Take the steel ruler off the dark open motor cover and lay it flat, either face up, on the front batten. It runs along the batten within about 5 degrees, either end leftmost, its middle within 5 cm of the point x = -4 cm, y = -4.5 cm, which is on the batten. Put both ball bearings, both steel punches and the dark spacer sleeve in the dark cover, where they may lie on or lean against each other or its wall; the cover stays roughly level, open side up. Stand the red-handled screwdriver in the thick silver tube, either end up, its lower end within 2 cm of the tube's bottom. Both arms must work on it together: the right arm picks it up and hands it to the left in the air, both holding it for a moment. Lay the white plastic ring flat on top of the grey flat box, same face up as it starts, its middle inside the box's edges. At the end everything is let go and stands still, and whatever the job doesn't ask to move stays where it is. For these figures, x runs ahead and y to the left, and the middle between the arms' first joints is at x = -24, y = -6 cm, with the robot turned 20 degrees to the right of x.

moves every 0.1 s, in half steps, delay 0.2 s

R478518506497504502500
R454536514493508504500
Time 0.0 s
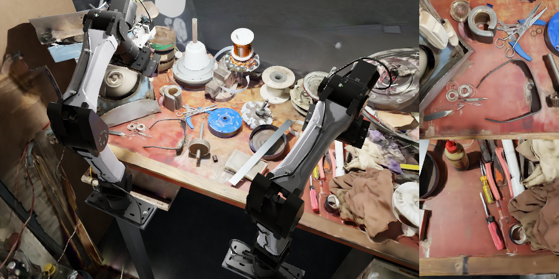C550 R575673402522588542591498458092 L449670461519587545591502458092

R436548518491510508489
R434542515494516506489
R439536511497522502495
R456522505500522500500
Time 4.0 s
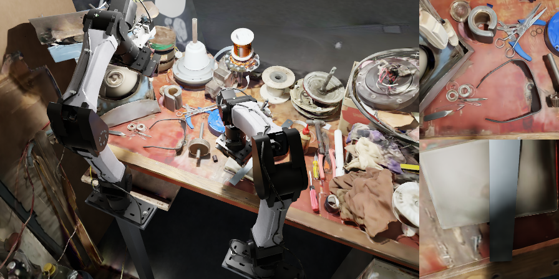C550 R518726419509599512574501433056 L449670461519587545591502458092

R501506486493500500500
R502506487493500500500
R501506486493500500500
R502506487493500497500
R502506487493500497500
R502506487493500497500
R502506487493500497500
R502506487493500497500
R502506487495502499500
R504504488495502499500
R505502490
R504500491
R504500491
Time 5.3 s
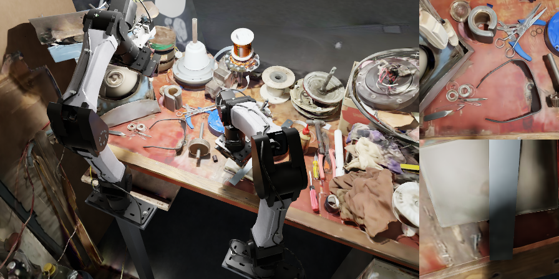C550 R518726418509599511574501432056 L449670461519587545591502458092

R504500491
R504500491
R504500491
R504500491
R503500493
R502500496
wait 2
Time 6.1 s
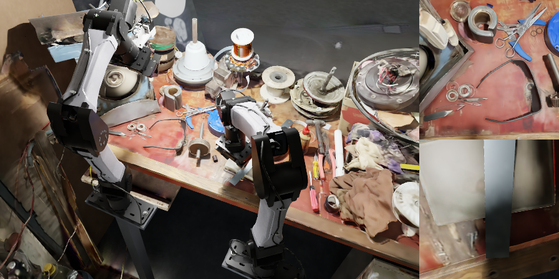C550 R518727417509599509574500432056 L449670461519587545591502458092

hold
R504528500
R509554499
R508552502
R504550514
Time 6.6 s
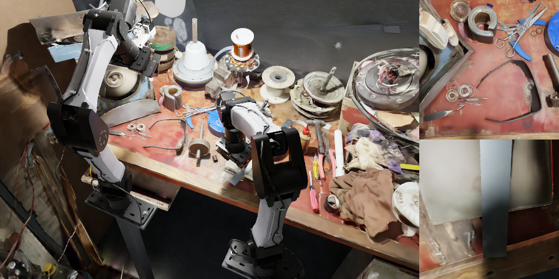C550 R519728416510599507574498432056 L449670461519587545591502458092

R502540527511500503500
R504542526511500503500
R504538526511500503500
R501530525511500503500
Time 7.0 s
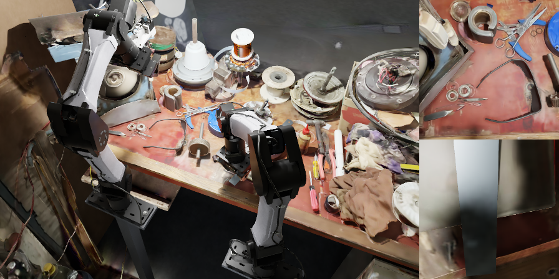C550 R520738413511599504573495432056 L449670461519587545591502458092

R501524525511498503500
R500520523511498503500
R501520521508498502500
R501518521508498502500
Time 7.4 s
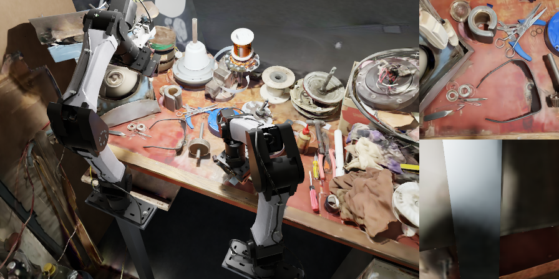C550 R520742414510599505573496432056 L449670461519587545591502458092

R501518521508498502500
R502514518508498502500
R502510518508498502500
R502508518507498503500
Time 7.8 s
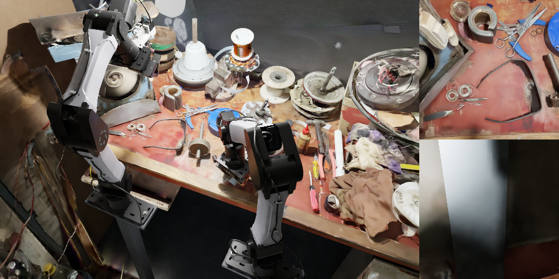C550 R520745414510599506573496432056 L449670461519587545591502458092

R502506515505498501500
R502504515505498501460
R501502513505498501460
R502502515505498501464
